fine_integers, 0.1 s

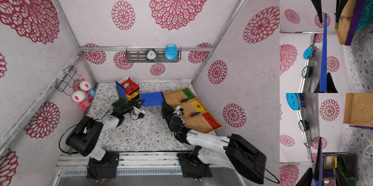R 318 -117 211, 98 19 -3, -3 -3 -100, 41. L 347 32 219, 50 -86 0, 0 0 -100, 6. Camera -61 61 800, 64 0 -77, -1 -100 0
31816,-11667,21071,-13326,10761,-10734,4057,34655,3183,21933,-5182,19219,-19287,633

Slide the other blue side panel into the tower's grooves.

32526,-11325,21872,-13022,10766,-10780,4000,34653,3190,21948,-5195,19230,-19280,0
